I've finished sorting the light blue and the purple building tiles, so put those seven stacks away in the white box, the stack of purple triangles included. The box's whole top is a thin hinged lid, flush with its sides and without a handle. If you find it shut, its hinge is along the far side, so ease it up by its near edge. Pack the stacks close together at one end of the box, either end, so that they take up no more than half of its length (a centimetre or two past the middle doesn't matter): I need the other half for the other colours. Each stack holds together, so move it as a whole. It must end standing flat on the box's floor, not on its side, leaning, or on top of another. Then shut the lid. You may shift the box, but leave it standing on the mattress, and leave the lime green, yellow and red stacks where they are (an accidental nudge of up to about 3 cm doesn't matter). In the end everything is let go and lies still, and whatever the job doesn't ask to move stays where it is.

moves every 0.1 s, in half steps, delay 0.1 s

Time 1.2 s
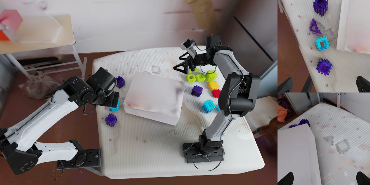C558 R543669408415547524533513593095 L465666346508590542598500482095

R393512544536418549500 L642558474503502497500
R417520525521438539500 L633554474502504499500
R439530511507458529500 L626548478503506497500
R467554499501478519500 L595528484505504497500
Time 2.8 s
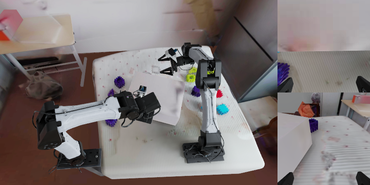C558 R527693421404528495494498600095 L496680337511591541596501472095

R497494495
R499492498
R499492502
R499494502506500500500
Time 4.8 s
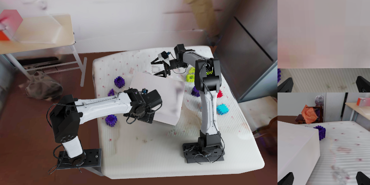C558 R516691413404526493491497600095 L497697340503598521596503471095

R505510503 L511508534
R505510503 L511504536497500495500
R505512503 L506504524
R505510503 L504506516
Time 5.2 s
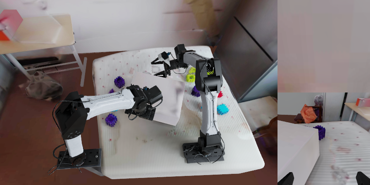C558 R516691413404527493492497600095 L499697343503598519596502471095

R503510503 L504506516
R503508503 L504506518
R503504503 L504506518
L504506518
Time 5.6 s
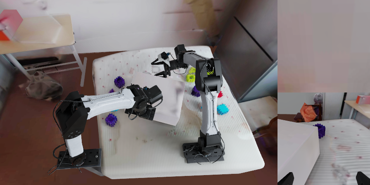C558 R517692413404529494493498600095 L498697343503598518596502471095

L504504516
L506504516
L506502516
L506502516
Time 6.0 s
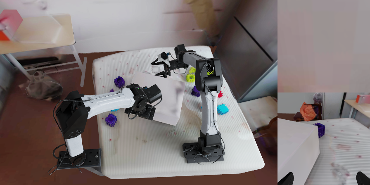C558 R517692413405529494493498600095 L498698343504599517596501471095

L506500516
L507500514
L507500514507500498500
L507500514507500498500
L507500514
L507500514
L507500514
L507500514
L507500514
L507500512
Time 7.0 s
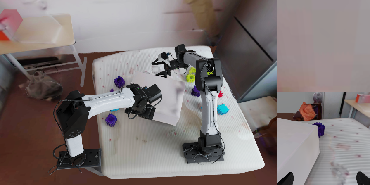C558 R517692414405529494493498600095 L498698344504599517595501470095

L505500512
L505498512
L505500512
L505500512
L505500512
L506498510
R497500497 L504500509
R497500497 L504500509
R497500497 L504500509
R497500497 L504500509
R497500497 L504500509
R497500497 L504500509
R497500497 L504500509
L504500507
L504498507
L502486509502498501500
L497472510501498502500
L497454512
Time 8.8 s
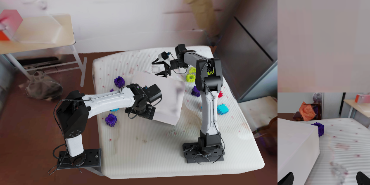C558 R517692414405529495494497600095 L499698344503599517595502470095

R497500495 L496438515501498502500
R498502493 L497426518
R498502493 L499422520
R498502493 L506426524507498496500
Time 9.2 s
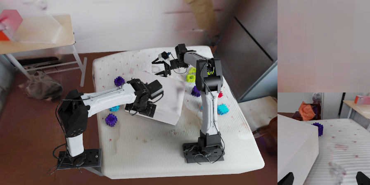C558 R517692415404529495494495600095 L499690345502599515595503470095

R498502493 L513432530508498494500
R498502493 L511454528508498494500
R498502493 L510470523508498494500
R498502493 L509486521508498494500
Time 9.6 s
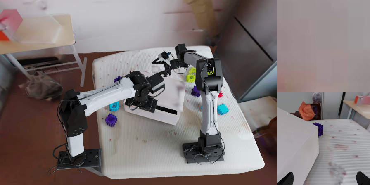C558 R517692415404529495494495600095 L499683346502599515595503470095

R498502493 L509488519508498494500
R498502493 L509488519508498494500
R500502494 L509488519508498494500
R500502494 L509488521508498494500
R500502494 L509488521508498494500
R500502494 L509488519508498494500
R500502494 L509488521508498494500
R500502494 L509488519508498494500
R500502494 L509488519508498494500
R500502494 L509488519508498494500
R500502494 L514482533523496490500
R500502494 L520474547540496484500
R500502494 L528458566569492475500
R498502493 L535436586596490466500
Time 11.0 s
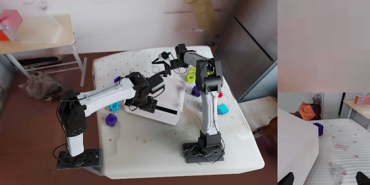C558 R517692415404529495494496600094 L499685347503598520595503470095

R519498493494496500500 L536418590608492461500
R537494493492494500500 L536406588610492459500
R577484500488500497500 L531408577590494466500
R607482502483506493500 L522418558567494475500
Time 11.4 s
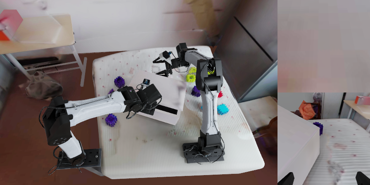C558 R521690415405530493492495600094 L502681354516580558595504468095

R650484512486524482500 L514412549546496483500
R683496529494542467500 L500412531531500494500
R706498527500554454500 L499406533524504496500
R712480522504558445500 L506394539522506496500
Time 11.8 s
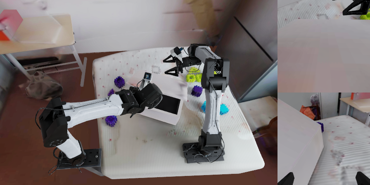C558 R541686413405532502506513599094 L505671364519564574596504471095

R695468528505570441500 L511400542514506495500
R684480533500584440500 L514416541504508499500
R670500521489600441500 L519440545497508503500
R668506521485612440500 L521464545489512509500
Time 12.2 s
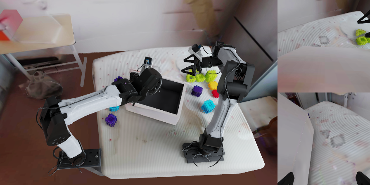C558 R563679408418550528541517590094 L508653377521554582597501474095

R667504510482618437500 L529482560485514510500
R670498507482620435500 L536488574483516510500
R672488499483624440500 L542504584483516508500
R669482488484628444500 L544520584483516508500
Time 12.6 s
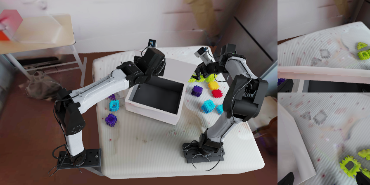C558 R574679399449573545579519559094 L513647396521553582597501475095

R652468475488634453489 L536530559483514508500
R634452466494638459489 L529530537484510506500
R610438453499642466494 L521524499484512506500
R596430443503644472500 L517516476484512504500
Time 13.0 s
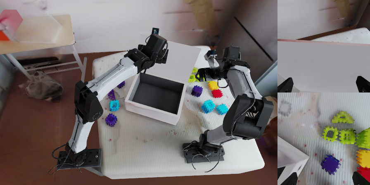C558 R583676387487585551599511508084 L516649411519553583597502476095

R588432441507640473500 L507518452484526504473
R585436438509636473500 L501520442484536504473
R578456455513622475500 L473536414483560510486
R573466474521610475500 L454520394485578508500
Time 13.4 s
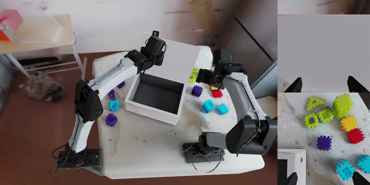C558 R583672374515590541591504458084 L514658408523559577594506468068

R571502476532620475500 L429514371485592508500
R567536468535634476500 L425512362486600507500
R558572460532634480500 L420532352483604510500
R550580468530626479500 L418556345478608513500
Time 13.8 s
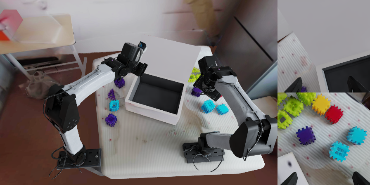C558 R584683362535590524560498420084 L493665396541567562577511438068

R544564489523588475500 L415568340475608514500
R537546508517552474500 L409572332473606516500
R538510529521530475500 L406570326472606513500
R538490543525518476500 L405568321472604513500
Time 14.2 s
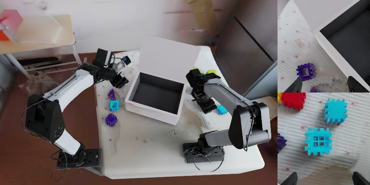C558 R584696353543590505532490406084 L472677383550578538546513412068

R540478552527512476500 L417572339473590509500
R540476552527508476500 L431576355474578505500
R540476552525506476500 L463564384474550497500
R540476552525506476500 L487554410469526492500
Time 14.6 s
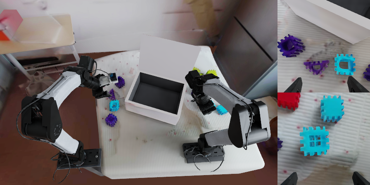C558 R584696354543590506530492405084 L454690372548586518516512402068

R536478549523506477500 L512530425470514488500
R532478544522504479500 L526510435475510485500
R528478534519504482500 L529496437478508484500
R522478527514502485500 L531492440478506484500
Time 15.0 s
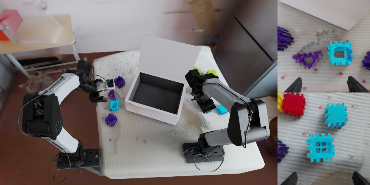C558 R586695358548587511528496404084 L451695370547587514512509401068

R516482517509502488500 L531492440478506484500
R511488507505500491500 L531490440478506484500
R506496500 L528490443479506484500
R503500497 L523488452483504487500
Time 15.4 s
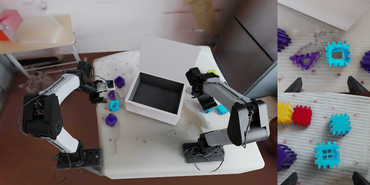C558 R588693360552584514527499404084 L452695367550586511512505401068

R501502496 L518486463486502490500
R499502496 L513488475491502494500
R499502496 L509494484493500496500
R499502496 L502498492
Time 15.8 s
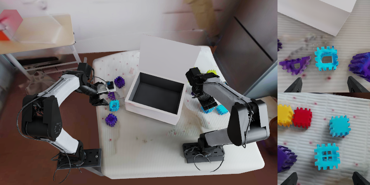C558 R588693361553584515527499404084 L455693363554584506510500401068

R499502496
R499502496
R499502496 L499502504
R499502496 L499502504
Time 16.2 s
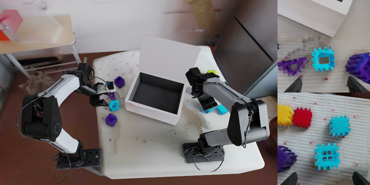C558 R588693361553584515527499404084 L455693362554584505511498401068

R499502496 L499502504
R499502496 L499502504
R499502496 L499502504
R499502498 L499502504
L499502504
hold
L508514510504498501500
L516528517506496502500
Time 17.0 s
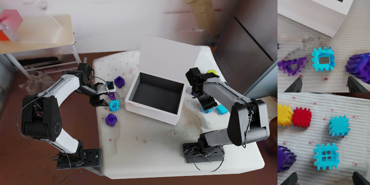C558 R588693360553584514527499404084 L455693362554584505511499401068

L529554522506494500500
L536572528508494500500
L527582524506496502500
L514580518503498503500
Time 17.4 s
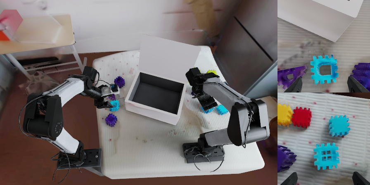C558 R588693360553584514527499404084 L461702363555583506511500401068

L501562511501498504500
L496550501499498504500
L494532498499498504493
L494522500499500504493
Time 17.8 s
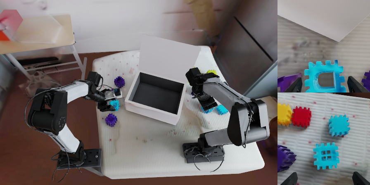C558 R588693360553584514527499404084 L461710362555583506511499401065

L495514505
L495514503
L495512503
L495512503
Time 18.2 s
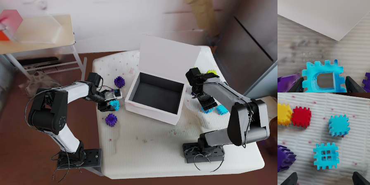C558 R588693360553584514527499404084 L461710363555583506511499401062

L495510503499500504475
L497506503499500502475
L497502503499500502487
L497500503499500502488
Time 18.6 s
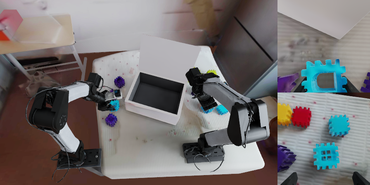C558 R588693360553584514527499404084 L461711363554584505511498401049

L497482497498500501488
L496466491493500502488
L496424482491498504490
L496384476489498501490
L503346480492492500490
